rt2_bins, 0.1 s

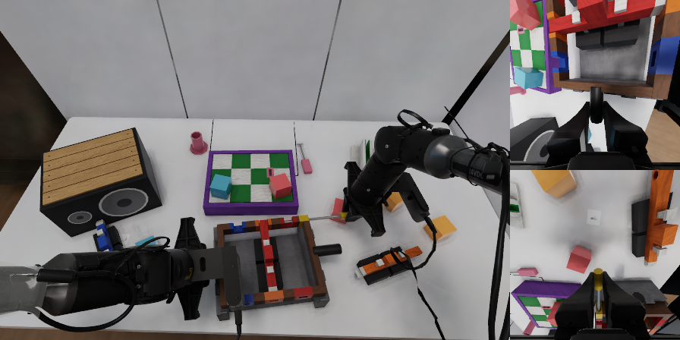R 311 -216 79, -2 12 -99, -99 -13 0, 14. L 197 89 79, 36 -13 -92, -93 -12 -35, 21. Camera 3 -16 637, 61 1 -79, 1 -100 0

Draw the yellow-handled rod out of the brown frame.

0 128 126 128 128 128 128 255 128 128 128 128 128 128 255
